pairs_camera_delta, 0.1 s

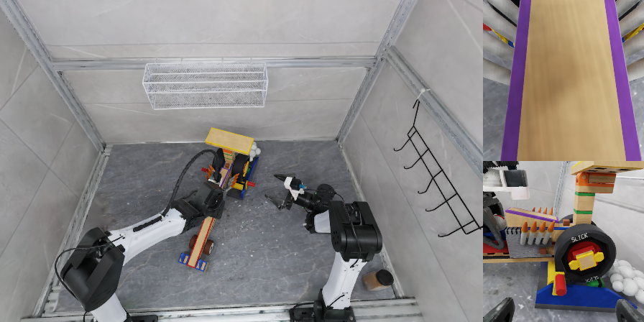R 113 92 901, -90 -36 23, 42 -82 38, 82. L -96 148 907, 18 -2 98, 95 24 -17, 31. Camera 912, 2 -61 -79

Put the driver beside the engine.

R: position x=+0 y=+0 z=+0 rotation rx=-0.1 ry=+0.0 rz=+0.0 grip=-1 | L: position x=+1 y=+3 z=+5 rotation rx=-0.2 ry=+0.1 rz=+0.0 grip=-10
